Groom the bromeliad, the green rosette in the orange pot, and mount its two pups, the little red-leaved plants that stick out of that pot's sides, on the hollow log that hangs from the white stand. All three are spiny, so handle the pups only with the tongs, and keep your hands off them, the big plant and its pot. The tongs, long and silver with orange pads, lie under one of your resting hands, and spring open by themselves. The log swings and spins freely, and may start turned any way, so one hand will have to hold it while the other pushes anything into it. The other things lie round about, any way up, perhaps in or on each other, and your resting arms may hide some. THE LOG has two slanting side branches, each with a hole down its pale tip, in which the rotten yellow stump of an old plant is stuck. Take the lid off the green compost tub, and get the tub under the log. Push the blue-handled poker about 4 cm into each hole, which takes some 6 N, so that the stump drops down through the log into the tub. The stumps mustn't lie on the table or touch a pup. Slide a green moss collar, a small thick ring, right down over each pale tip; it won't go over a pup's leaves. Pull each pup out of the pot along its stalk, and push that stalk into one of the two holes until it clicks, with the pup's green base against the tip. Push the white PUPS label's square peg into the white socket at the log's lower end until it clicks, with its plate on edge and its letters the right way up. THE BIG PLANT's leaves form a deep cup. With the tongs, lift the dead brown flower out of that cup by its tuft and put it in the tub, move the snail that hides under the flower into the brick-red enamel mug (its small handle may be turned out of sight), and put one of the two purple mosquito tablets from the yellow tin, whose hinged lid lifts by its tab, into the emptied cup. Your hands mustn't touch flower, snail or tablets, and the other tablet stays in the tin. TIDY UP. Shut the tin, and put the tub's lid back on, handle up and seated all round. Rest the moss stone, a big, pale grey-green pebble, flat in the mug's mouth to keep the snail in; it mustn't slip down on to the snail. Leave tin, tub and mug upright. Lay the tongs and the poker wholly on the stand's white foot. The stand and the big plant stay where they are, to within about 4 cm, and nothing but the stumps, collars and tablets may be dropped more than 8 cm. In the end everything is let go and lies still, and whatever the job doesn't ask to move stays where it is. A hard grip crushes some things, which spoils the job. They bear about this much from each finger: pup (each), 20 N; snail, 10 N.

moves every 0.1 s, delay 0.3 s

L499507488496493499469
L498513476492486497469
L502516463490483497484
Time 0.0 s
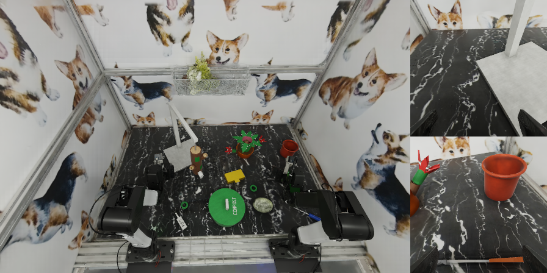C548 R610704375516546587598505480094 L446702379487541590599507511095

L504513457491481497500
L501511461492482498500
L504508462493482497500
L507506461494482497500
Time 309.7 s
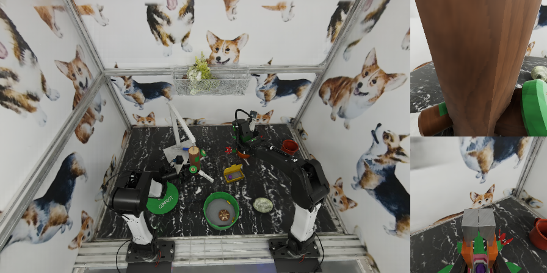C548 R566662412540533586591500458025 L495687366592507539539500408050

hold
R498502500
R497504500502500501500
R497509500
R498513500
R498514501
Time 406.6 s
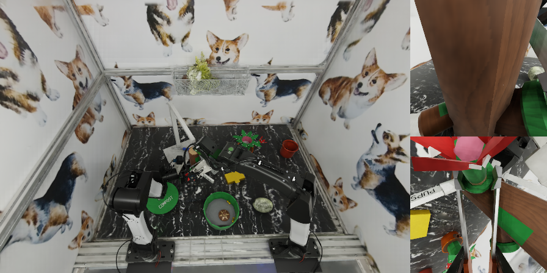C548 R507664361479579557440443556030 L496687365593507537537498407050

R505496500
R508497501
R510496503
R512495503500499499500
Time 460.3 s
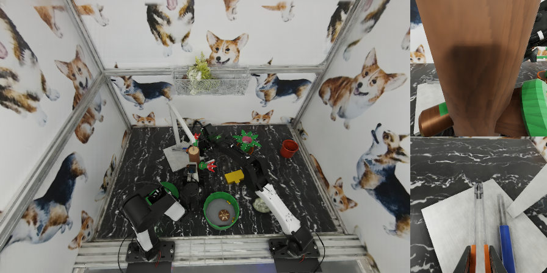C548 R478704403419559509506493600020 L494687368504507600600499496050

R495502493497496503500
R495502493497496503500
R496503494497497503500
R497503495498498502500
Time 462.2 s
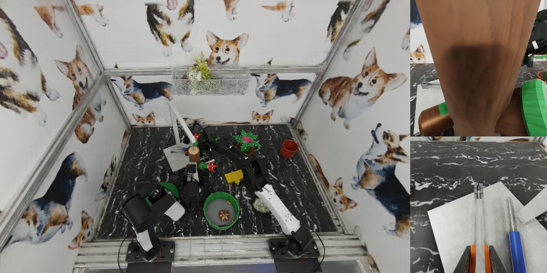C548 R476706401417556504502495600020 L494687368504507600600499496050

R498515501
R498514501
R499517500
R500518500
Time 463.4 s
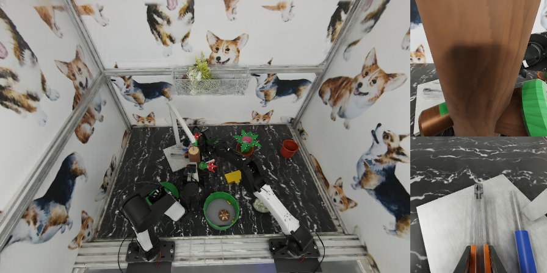C548 R475713401417556504502496600020 L494687368504507600600499496050

R500505501
R500505501
R500505501
R500505501
R500504500
R500503500
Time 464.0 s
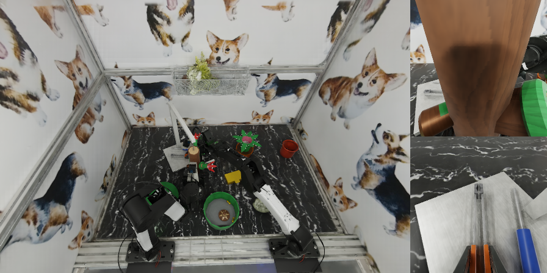C548 R475714401417556504502495600020 L494687368504507600600499496050

R500503500
R500503500
R500503500
R501503500
R501503500
R501503499
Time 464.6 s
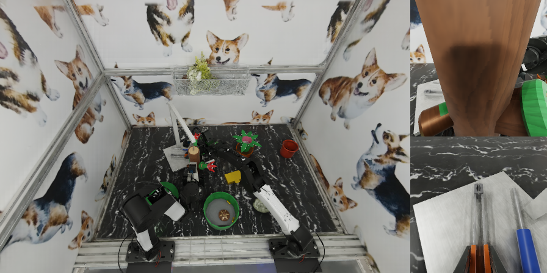C548 R475714401417556505502495600020 L494687368504507600600499496050

R501503499
R502503499
R502503499
R502503500499500499525
R503504500499500499525
R502503500499500499515
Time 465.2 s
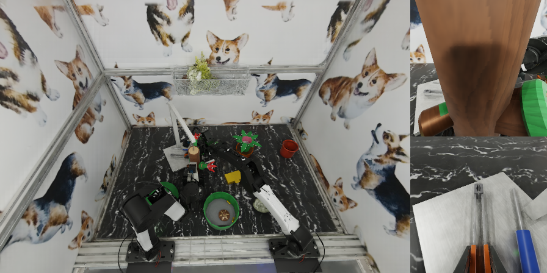C548 R475714402417556505502495600020 L494687368504507600600499496050

R502502499
R502502499
R503502499
R503502499
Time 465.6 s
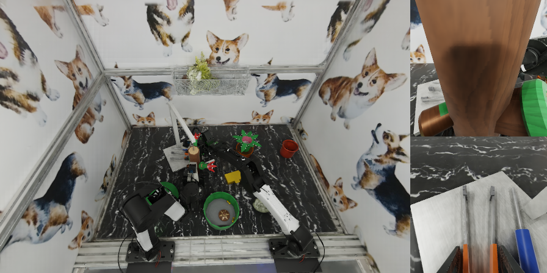C548 R475715402417556506503494600044 L494687368504507600600499496050

R502502499
R503499498
R503495497
R504488497
R506481497
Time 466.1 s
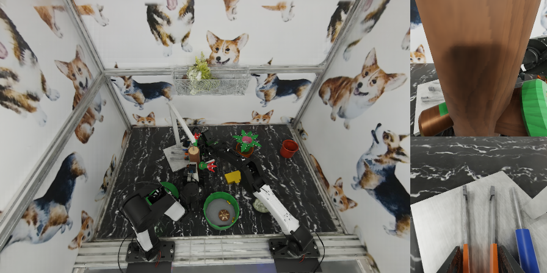C548 R475715402417556505503495600044 L494687368504507600600499496050

R509473497
R513465497
R511465498
R507465500502499502500
R504464504504499504500
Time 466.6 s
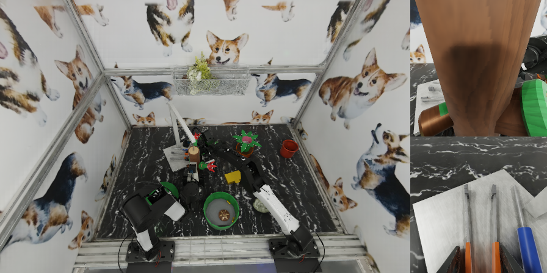C548 R476715401418558504503497600044 L494687368504507600600499496050

R503464505505499504500
R502464505505500504500
R502464505505500504500
R501464506505500505500
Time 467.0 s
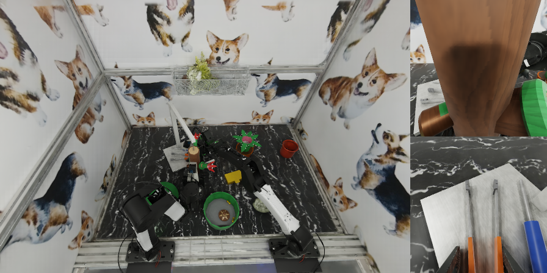C548 R477715399420560502502500600044 L494687368504507600600499496050

R499467506505500505500
R498477504504499504500
R497490501502499503500
R497500500
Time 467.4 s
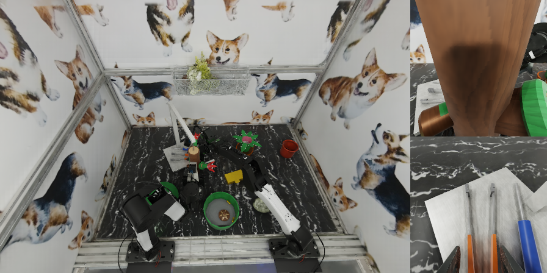C548 R478710400419559503502499600044 L494687368504507600600499496050

R497502500
R498502500
R498503500
R499504499
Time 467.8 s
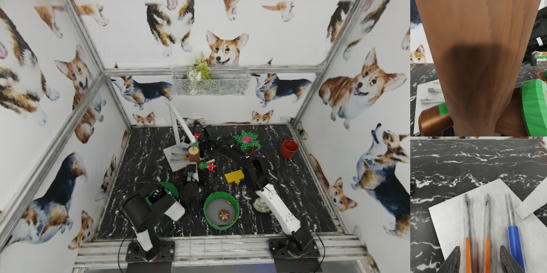C548 R478705401418557504502496600044 L494687368504507600600499496050

R499505499
R500505499
R500505499
R501505499
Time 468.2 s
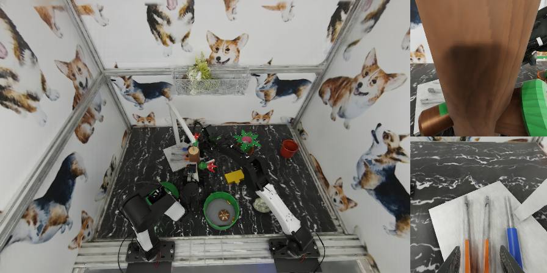C548 R478705401417556504502495600044 L494687368504507600600499496050

R500504499
R501504499
R509498502496504498540
R518491506493509497540
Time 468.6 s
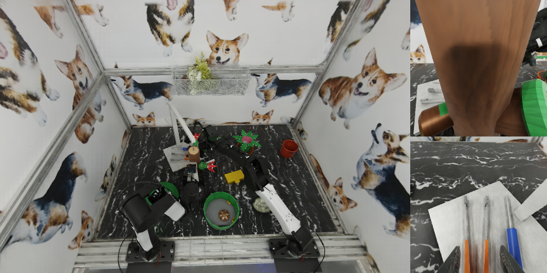C548 R478705401417556504502495600044 L494687368504507600600499496050

R525479508492512497530
R532463512493515497510
R537452514494516498505
R539450512494517498500
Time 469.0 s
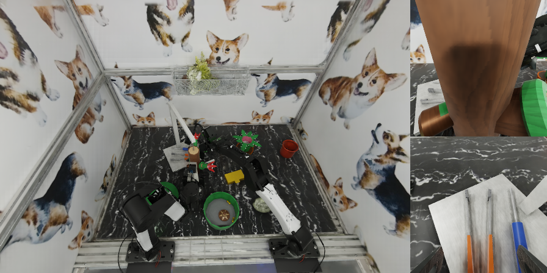C548 R480708400419558503504501600086 L494687368504507600600499496050

R543456507492518497500
R546463504490519496500
R547469499490518496500
R546471496491517496500
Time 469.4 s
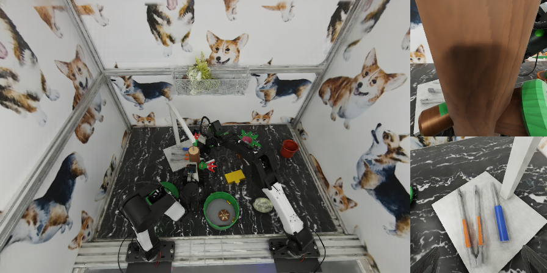C548 R490697404421560510518508598093 L494687368504507600600499496050

R538476495494513497500
R535477489496509497500
R535480482498506497500
R534482478499505496500
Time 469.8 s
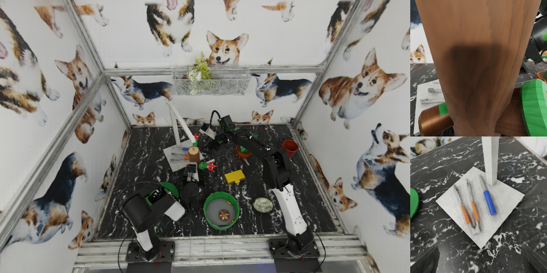C548 R504689403425564516533516593093 L494687368504507600600499496050

R534481475501503496500
R532481473503500496500
R531484470503499496500
R531488468503497495500
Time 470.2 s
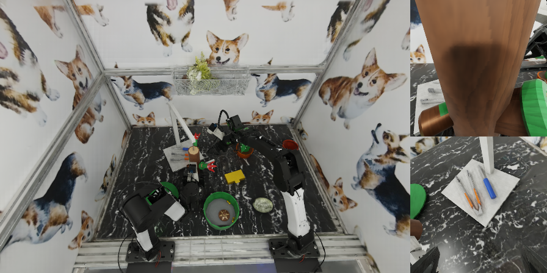C548 R514685397427566517539520590093 L494687368504507600600499496050

R532492467503496495500
R532495466503496494500
R532498465503495494500
R531500464502494494500
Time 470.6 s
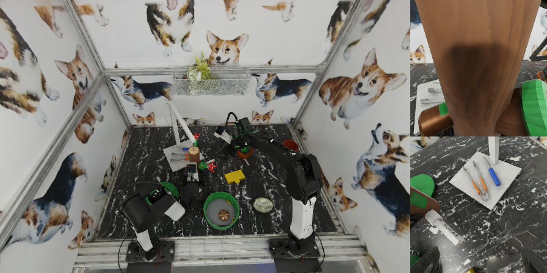C548 R523681387429568517538518591093 L494687368504507600600499496050

R531501464502494494500
R532504463502494494500
R532505463502494494500
R531506462502494494500
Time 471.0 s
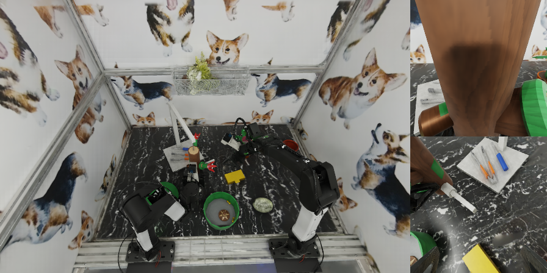C548 R533681376431571515535514593093 L494687368504507600600499496050

R522503474501495495500
R522504473501495495500
R524506471500494494500
R530510463500494493500
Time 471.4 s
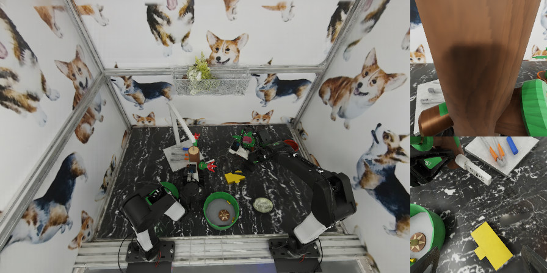C548 R542683365434574513532511594093 L494687368504507600600499496050

R523506472500495494500
R523506471500495494500
R525507469500494494500
R531511462499494493500
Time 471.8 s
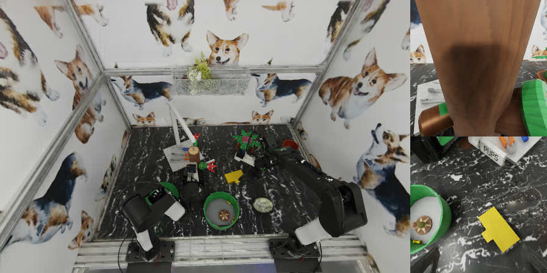C548 R549685357436576512528509596093 L494687368504507600600499496050

R524507470499495494500
R524507470499495494500
R526509467499494493500
R530512462498494493500
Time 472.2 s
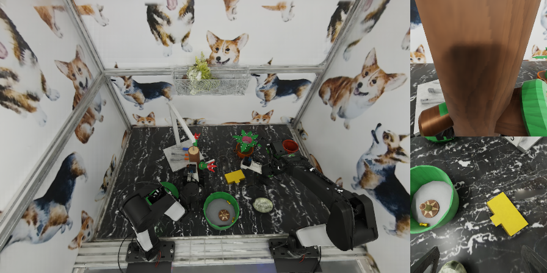C548 R556686349439578510524506597093 L494687368504507600600499496050

R532513461499494492500
R533515462499494492500
R530516465499494492500
R526518470499495493500
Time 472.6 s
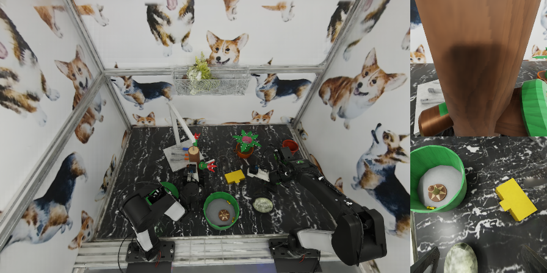C548 R563688341441580510520503598093 L494687368504507600600499496050

R522518476499495493500
R519518480499496494500
R513512486498496495500
R510511488498496496500
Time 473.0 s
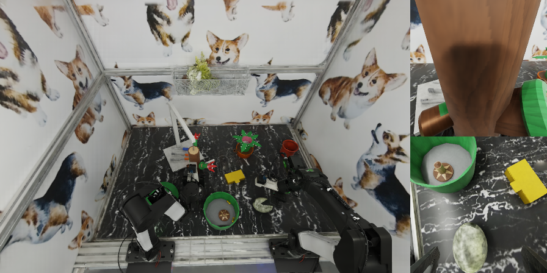C548 R571692333445583510518500598093 L494687368504507600600499496050

R508511489497497496500
R508513488496498496500
R508512490496498496500
R508511492497499497500
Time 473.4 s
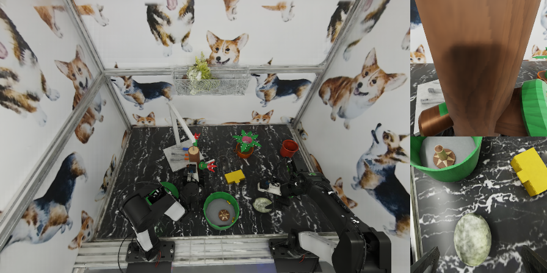C548 R575696331447584510515497599093 L494687368504507600600499496050

R508511492497499497500
R507512491496499497500
R506509492496498497500
R505506493496499497500
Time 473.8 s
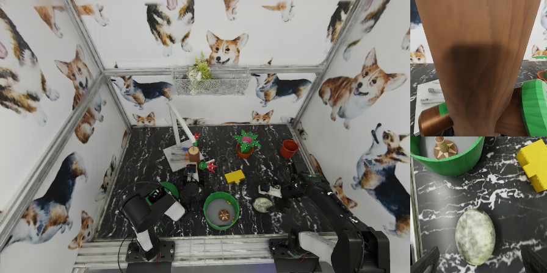C548 R576699329448585509514498599093 L494687368504507600600499496050

R504505494496499498500
R503504493496500498500
R503504493496500498500
R503504493496500498500
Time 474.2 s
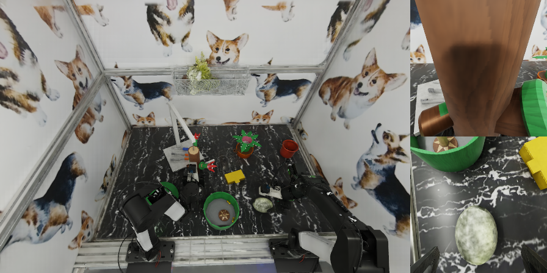C548 R577700329449585509513498599093 L494687368504507600600499496050

R503504493496500498500
R502503494497500499500
R501502495497500499500
R500501496
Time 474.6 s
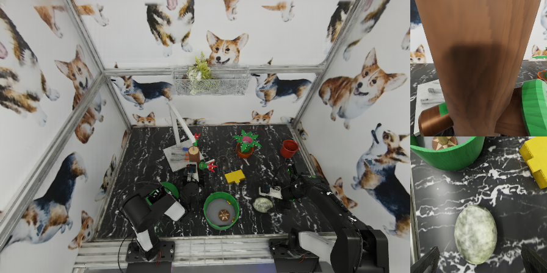C548 R577701329449586509513497599093 L494687368504507600600499496050

hold
hold
hold
hold
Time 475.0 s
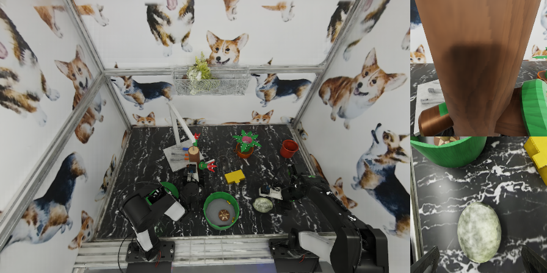C548 R578701328450587507513500599093 L494687368504507600600499496050

hold
R496508505501499500500 L498502498499500501490
R493514509502498499500 L497503496498500502490
R493515509502498499500 L496504496497500502490
R493514509 L496503495497500502490
R494512507503500500500 L496502495
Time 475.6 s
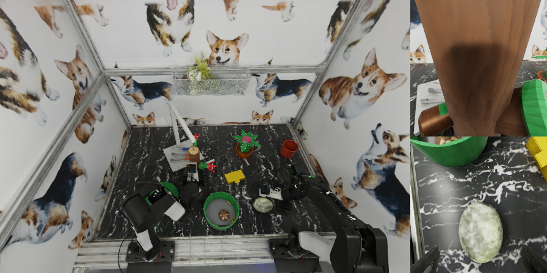C548 R578703327450587505512501599093 L494687368504507600600499496050

R494512505501499500500 L496502495
R495510504 L496502496
R495508505 L497502496
R495508504 L497502495
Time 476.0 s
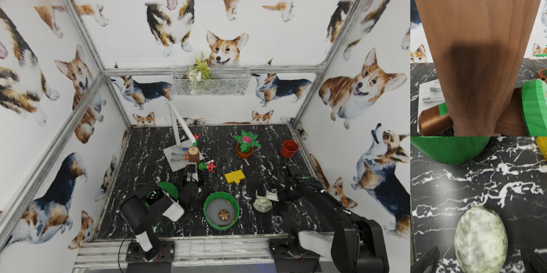C548 R576707327451587503510502600093 L493687367504508600600501496050

R495508503 L497501495
R495508503501500500500 L496501494
R496507504 L497501494
R497504504 L497500495
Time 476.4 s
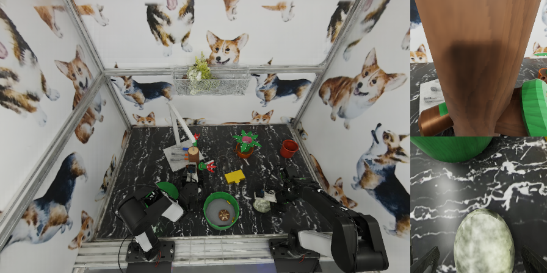C548 R574710327451587502509503600093 L493687367504509600600501496050

R498502504 L497501495
R498501504 L497501495
R498501504 L498500496
R498501503 L498500496
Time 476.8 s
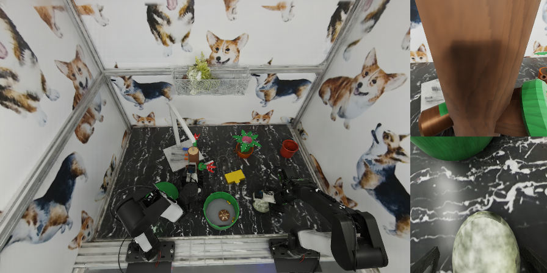C548 R574712327451587501509503600093 L492687366504510599600502496050

R498501502 L498501496
R498501502 L498501497
R499500502 L499501498
hold
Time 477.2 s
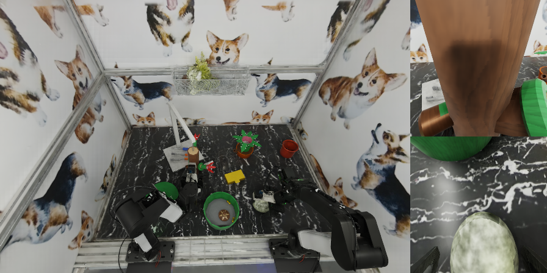C548 R574712327451587502509502600093 L492687366504510599600503496050

hold
L498500500
hold
hold
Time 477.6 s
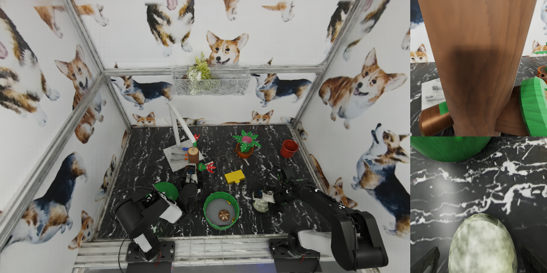C548 R573713328451587503509502600093 L492687365504510599600502495050

R500500500500500500494 L499500500499499499534
R500500500500500500494 L499500500499499499534
R500500500500500500488 L499496502501499498522
R500500500500500500488 L500486505505499495500
R500500500500500500488 L501483505506499494500
R500500500500500500488 L502484504505499495500
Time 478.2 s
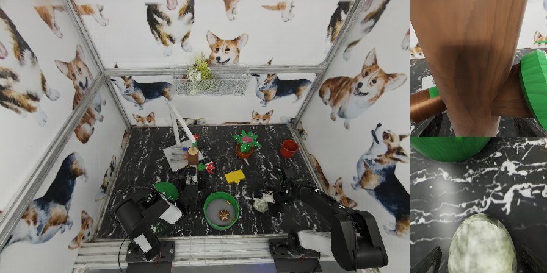C548 R573713328451587503509502600086 L492691364504515599600506495083

R500500500500500500488 L502487504504499496500
R500500500499500500488 L501489503503499497500
R500500500499500500494 L501491502503500497500
R500500500499500500494 L500494501
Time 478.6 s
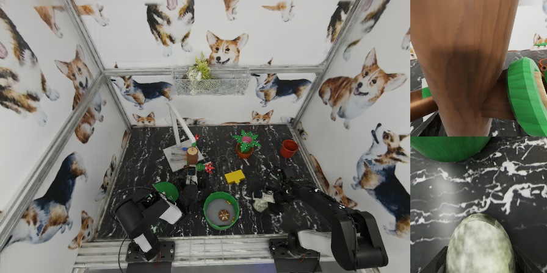C548 R573713328451587503509501600069 L492690364505514599600504495083

R500500500500500500494 L500497501
R500500500500500500504
L494502489499497501500
L488503478498494502500
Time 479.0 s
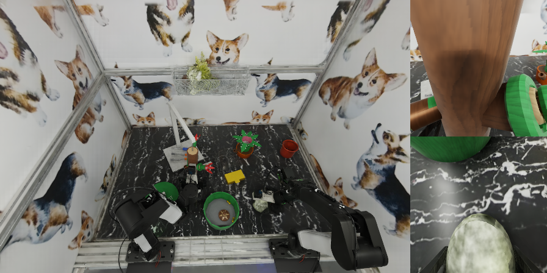C548 R573713328451587503509502600069 L493688365505511599600502495083

R501491498499500500500 L485505465497493504500
R502482497498500500500 L486510456495494506500
R502480498 L486514464495495507500
R505477510501503501500 L488519464494497509500
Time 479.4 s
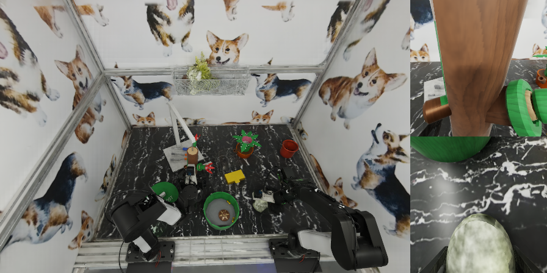C548 R573713328451587503509502600069 L492685362502508600600499498083

R509477518504505501500 L491523462492500512500
R509481519504505501500 L493522467493501512500
R513483525503508501500 L493517475493503510500
R518485530501511501500 L492517482493504511500
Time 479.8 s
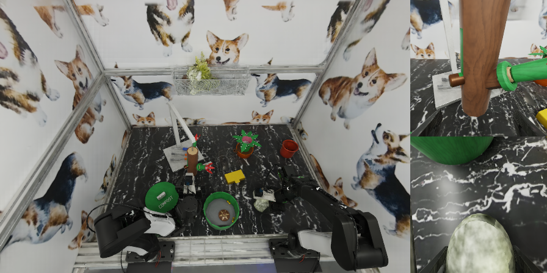C548 R574709328452588501510505599069 L491684350502509600600500498083

R521485533501512501500 L494516484493506510500
R522483537503513501500 L494519486491508512500
R523483537502514501500 L493526490488510515500
R524483539502515501500 L492530491486511518500
